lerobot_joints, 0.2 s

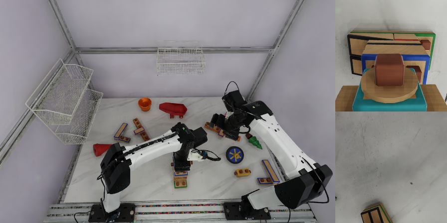R joints 19 84 88 -74 -5 47, 292 -187 239, 29 19 -94, -41 -86 -30, 87. L joints -60 108 98 -80 -1 24, 174 -3 146, 1 1 -100, -100 -8 -1, 63. Camera -127 62 878, 65 -1 -76, -2 -100 0
{"right_j1.pos": 19.2, "right_j2.pos": 83.7, "right_j3.pos": 88.4, "right_j4.pos": -74.3, "right_j5.pos": -4.7, "right_j6.pos": 47.5, "right_grip.pos": 93, "left_j1.pos": -60.5, "left_j2.pos": 108.2, "left_j3.pos": 97.7, "left_j4.pos": -79.8, "left_j5.pos": -0.6, "left_j6.pos": 23.7, "left_grip.pos": 67}

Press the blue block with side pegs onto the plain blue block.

{"right_j1.pos": 19.1, "right_j2.pos": 84.5, "right_j3.pos": 87.8, "right_j4.pos": -72.6, "right_j5.pos": -4.8, "right_j6.pos": 46.7, "right_grip.pos": 93, "left_j1.pos": -61.5, "left_j2.pos": 107.9, "left_j3.pos": 95.6, "left_j4.pos": -77.6, "left_j5.pos": -0.3, "left_j6.pos": 24.6, "left_grip.pos": 23}
